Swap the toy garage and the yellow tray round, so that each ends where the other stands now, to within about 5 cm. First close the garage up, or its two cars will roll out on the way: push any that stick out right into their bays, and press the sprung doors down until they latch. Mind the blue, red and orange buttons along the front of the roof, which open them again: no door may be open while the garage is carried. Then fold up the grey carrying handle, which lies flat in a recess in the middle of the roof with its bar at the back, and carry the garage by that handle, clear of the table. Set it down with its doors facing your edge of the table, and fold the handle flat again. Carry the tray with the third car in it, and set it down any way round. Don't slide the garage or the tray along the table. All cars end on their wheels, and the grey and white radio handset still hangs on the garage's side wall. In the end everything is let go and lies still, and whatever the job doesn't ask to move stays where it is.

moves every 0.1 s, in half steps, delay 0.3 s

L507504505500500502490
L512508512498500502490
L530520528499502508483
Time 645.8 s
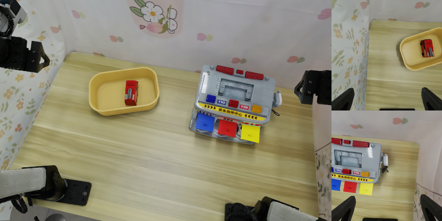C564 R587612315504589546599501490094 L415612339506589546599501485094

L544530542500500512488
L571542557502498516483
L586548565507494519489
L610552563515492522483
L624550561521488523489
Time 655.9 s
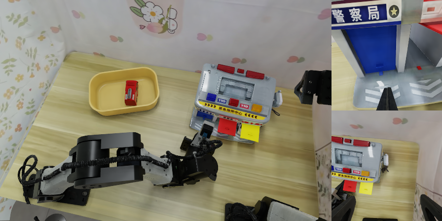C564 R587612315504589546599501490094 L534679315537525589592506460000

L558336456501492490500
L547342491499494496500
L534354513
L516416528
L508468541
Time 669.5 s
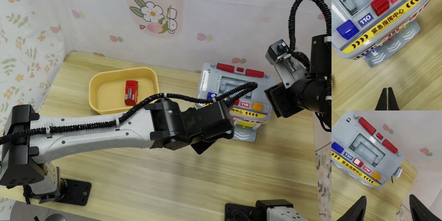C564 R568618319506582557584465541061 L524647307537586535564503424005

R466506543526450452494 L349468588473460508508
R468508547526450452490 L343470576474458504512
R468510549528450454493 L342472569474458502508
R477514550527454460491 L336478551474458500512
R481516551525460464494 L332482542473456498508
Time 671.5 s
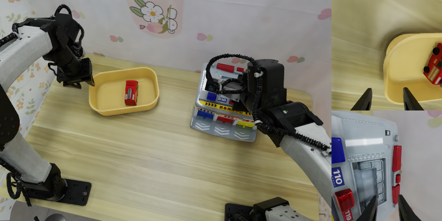C564 R554638338503565576516424564030 L433662351512599501598489516044

R501508506 L504490483
R501506506 L503496490
R501506506 L501502490
R501506506 L501502490
R501506506 L501502490
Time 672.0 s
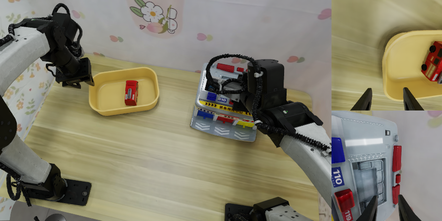C564 R554638338503565576516424564030 L434660350513599503598487516044

R501506506 L501502490
R501506506 L501502490
R501504504 L501502490
L499502492
L499500494
L499498494
L499498496
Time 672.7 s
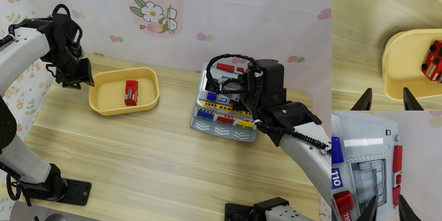C564 R554639339503565576516424564030 L434660349513599502598487516044

L499498496
L499500496
L499498496
L499500496
L499498496
L499498496
R503516508500496500500 L497518492
R508532515 L492540489
R508540517 L497558492
R503536520 L505562505
R497522519504494501500 L508558517506498499500
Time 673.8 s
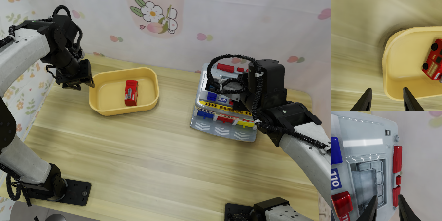C564 R555640339502565576515424564030 L434662348513599501598487515044

R497516519506496501500 L509558521506498499500
R496510515506498501500 L507552519504498499486
R496508515 L508550515500498500486
R498510512 L508542511498498500475
R499512510 L507534507498498500482
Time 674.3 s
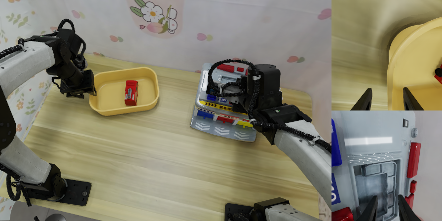C564 R556648342501565576514425564030 L433671346513599502598487515041

R501510508 L505524505496498501477
R503508508 L505520503494498501486
R503502508494498499500 L502516502494498501500
R503494510494500499500 L502512502494498501500
R503484510494500499500 L503506504
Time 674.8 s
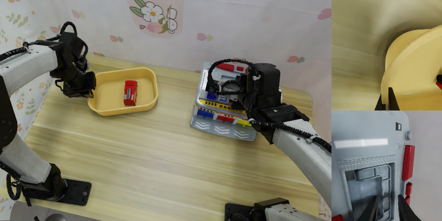C564 R556647344501562578515423562030 L434674347514599503598486515003

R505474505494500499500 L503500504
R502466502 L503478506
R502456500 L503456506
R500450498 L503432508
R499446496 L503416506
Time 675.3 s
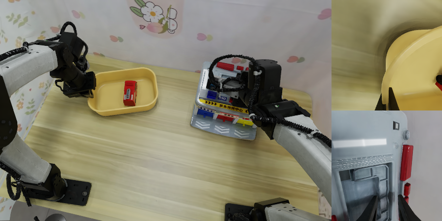C564 R556646345500564577514424563030 L434674347514599503598486515002

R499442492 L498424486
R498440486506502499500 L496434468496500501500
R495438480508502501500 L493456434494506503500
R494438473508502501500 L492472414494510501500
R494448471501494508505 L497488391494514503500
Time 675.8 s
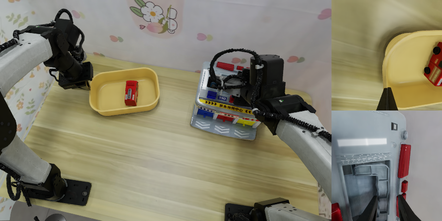C564 R556644344500567574514427567030 L434663349514599504598486515000

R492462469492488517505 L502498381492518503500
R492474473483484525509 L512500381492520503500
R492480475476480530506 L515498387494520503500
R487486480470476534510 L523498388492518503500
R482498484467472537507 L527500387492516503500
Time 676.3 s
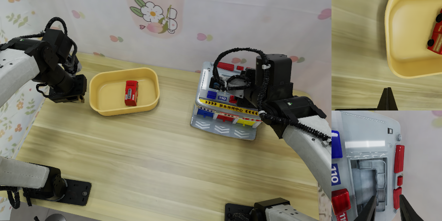C564 R556640341496568573515428568035 L434658332514599504599486508000

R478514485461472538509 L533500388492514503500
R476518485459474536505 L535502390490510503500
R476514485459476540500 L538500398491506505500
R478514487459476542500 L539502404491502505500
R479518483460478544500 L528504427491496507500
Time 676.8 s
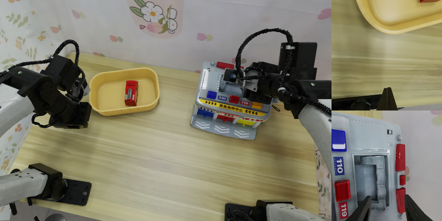C564 R558640341475576560521443580050 L441657310515599502598485490000

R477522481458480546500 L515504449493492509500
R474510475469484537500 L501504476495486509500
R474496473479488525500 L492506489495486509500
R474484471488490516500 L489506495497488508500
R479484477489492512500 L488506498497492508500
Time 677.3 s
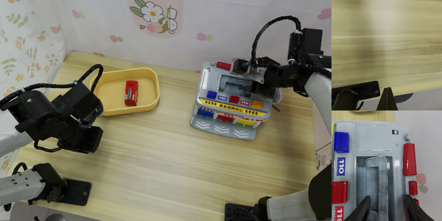C564 R559646344453579541523467591051 L450656294517599498597483481000

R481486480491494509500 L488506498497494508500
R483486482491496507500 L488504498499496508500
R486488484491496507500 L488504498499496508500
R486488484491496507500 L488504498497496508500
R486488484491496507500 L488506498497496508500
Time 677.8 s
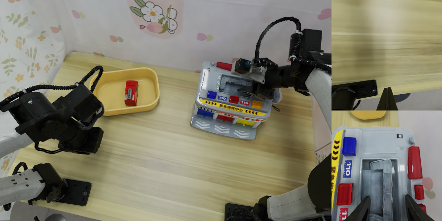C564 R557646343448577537522471593051 L450656294517599498597483484000

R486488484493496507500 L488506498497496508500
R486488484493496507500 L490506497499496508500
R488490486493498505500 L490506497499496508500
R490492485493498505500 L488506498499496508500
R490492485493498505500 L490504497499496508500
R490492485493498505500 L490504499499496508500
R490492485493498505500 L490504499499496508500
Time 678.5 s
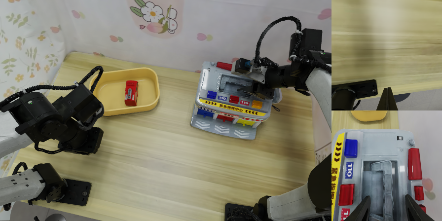C564 R557646343447576536522471593051 L450656293517599498597483484000

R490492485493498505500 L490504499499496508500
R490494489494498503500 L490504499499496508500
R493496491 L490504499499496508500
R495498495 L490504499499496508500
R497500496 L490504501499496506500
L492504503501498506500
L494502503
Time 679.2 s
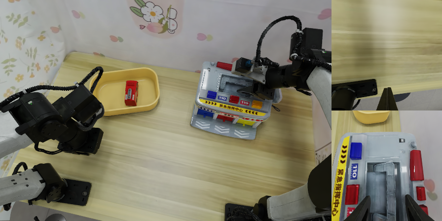C564 R556645341445577534522474594051 L450656293516599498598484485000

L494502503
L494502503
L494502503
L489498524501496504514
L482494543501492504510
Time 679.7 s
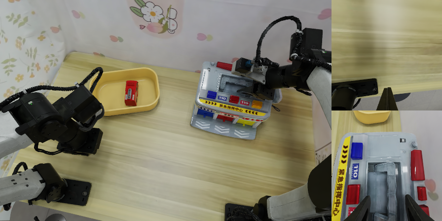C564 R556645341445577534522474594051 L449656293515599498598485486000

L470486587501486504516
L465474622502486502507
L462466647504488497514
L460470651506492497510
L460478651506494497515
L463486653506494497510
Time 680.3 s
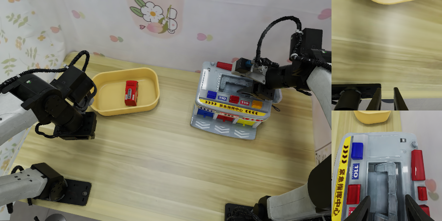C564 R556645341445577534522475594051 L443655306512599497599488501020

L467504654506492497513
L469522654506490497508
L480540618508496497500
L492548584510500497500
L501532548510502497500
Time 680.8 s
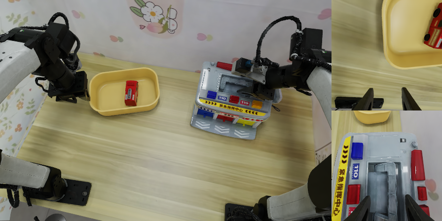C564 R556645341445577534522475594051 L435654335512599498598489513041

L503518534508502497500
L501514522
L499514518
L500514516
L500514516
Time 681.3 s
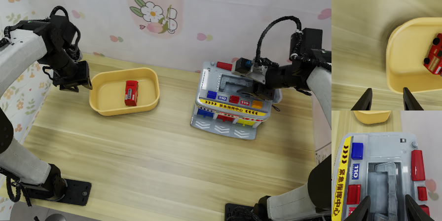C564 R556645341445577534522475594051 L433659346512599501598488516043

L498512516
L498512516
L500512516
L500512516
L500512516
L498512516
L498512516
L500510514
L500506512
L500506512
L499506510
L499506510
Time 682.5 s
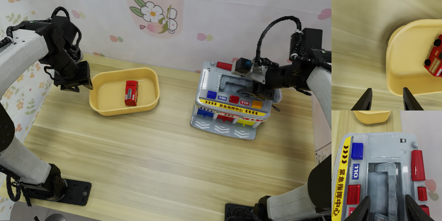C564 R556645341445577534522475594051 L433660346512599500598488516043

L499506510
L499506510
L499506510
L499506510
L499506510
L499504508
L501502506
L501500504
L503498504
hold
L504518499
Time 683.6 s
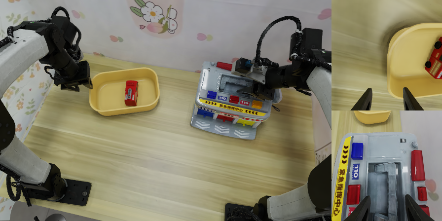C564 R556645341445577534522475594051 L433661347512599501598488515043

L506536497
L509558493
L513566492
L516564498
L516558502
L517546506506498497483
L517538506506498497483
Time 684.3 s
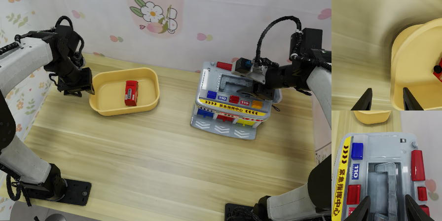C564 R556645341445577534522475594051 L432669346512599499598488515043

L515524506504498497473
L513514504502498498482
L510506501500498498481
L508504497498498500491
L507502493
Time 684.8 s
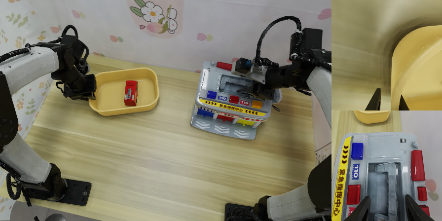C564 R556645341445577534522475594051 L433677346513599502598487514014

L507500493
L505496493
L505494493
L505488493
L505482491
L505460491
L505438491
L505412493
L506394497
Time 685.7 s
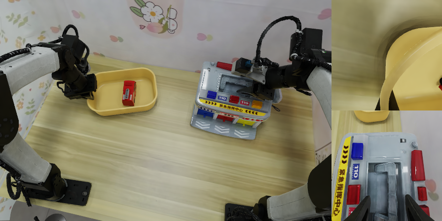C564 R556645341445577534522475594051 L434677347513599502598487514002

L504400485
L500410468504500499499
L497434434502506500499
L496450412502510500499
L499466391500514500499
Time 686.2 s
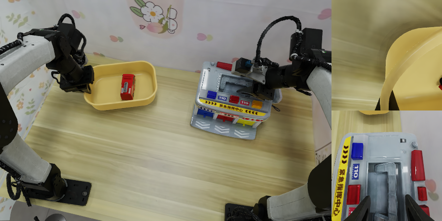C564 R556645341445577534522475594051 L434666347513599500598487514002

L505476378498518500499
L513480379500520500499
L520480380500520500499
L526480383500520500499
L531482387500518500499
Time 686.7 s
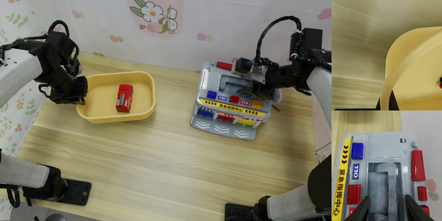C564 R556645341445577534522475594051 L433661331513599500599487509002

L535486388498514500499
L537488388498510500499
L540490393496508501499
L541490401498504500499
L528492425498498502499
